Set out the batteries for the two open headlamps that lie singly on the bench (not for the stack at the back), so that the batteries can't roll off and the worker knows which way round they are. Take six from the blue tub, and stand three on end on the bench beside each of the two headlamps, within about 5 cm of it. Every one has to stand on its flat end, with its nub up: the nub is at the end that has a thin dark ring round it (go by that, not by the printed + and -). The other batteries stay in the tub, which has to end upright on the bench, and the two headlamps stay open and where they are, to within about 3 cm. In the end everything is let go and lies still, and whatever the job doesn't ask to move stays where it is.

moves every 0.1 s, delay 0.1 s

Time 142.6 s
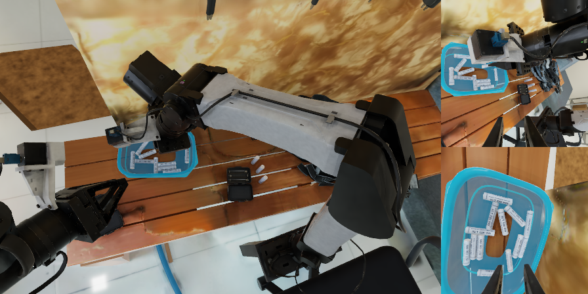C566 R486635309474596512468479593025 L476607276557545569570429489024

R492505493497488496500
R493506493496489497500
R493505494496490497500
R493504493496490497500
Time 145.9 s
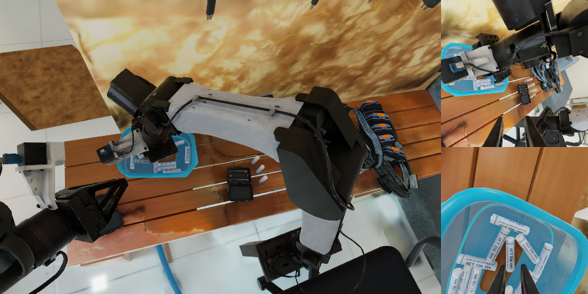C566 R479647307477597505453485587018 L476607276557545569570429489024

R503507501
R501508501
R500509501
R500510501
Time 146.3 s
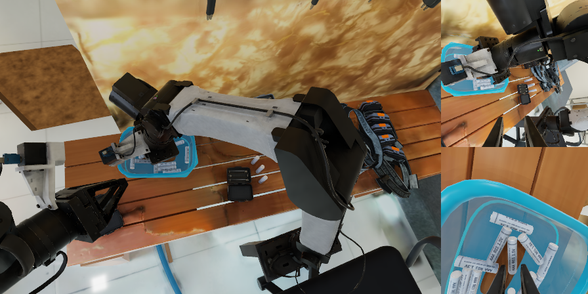C566 R480649307478597506454485587018 L476607276557545569570429489024

R500509501
R500506501
R499502501
hold
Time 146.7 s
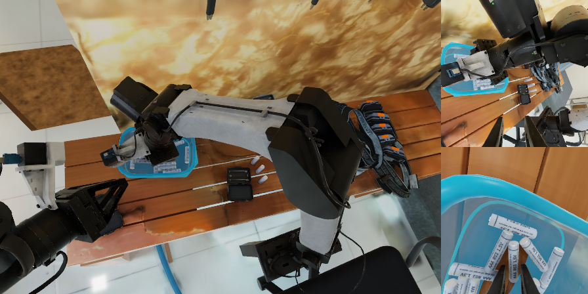C566 R480651307479597506454485587018 L476607276557545569570429489024

hold
hold
R499497501500500501490
R498493502500500502490
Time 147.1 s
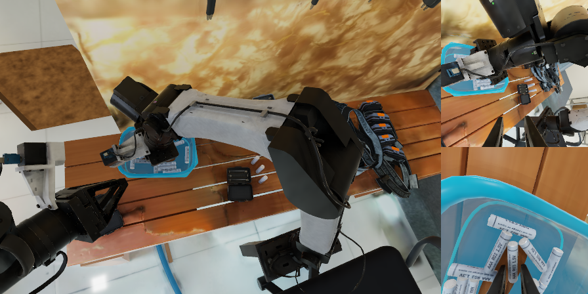C566 R480651307478597506454484587015 L476607276557545569570429489024

R497489502
R496485503501500503500
R496475503501500503500
R497464502501500503500
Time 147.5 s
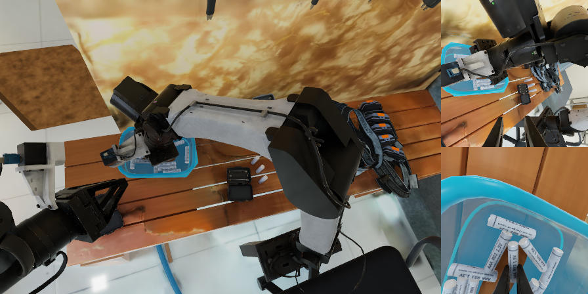C566 R480651307478597506454484587009 L476607276557545569570429489024

R497453502500500505500
R498445501500501508500
R500444497497502515500
R501448493493503521500
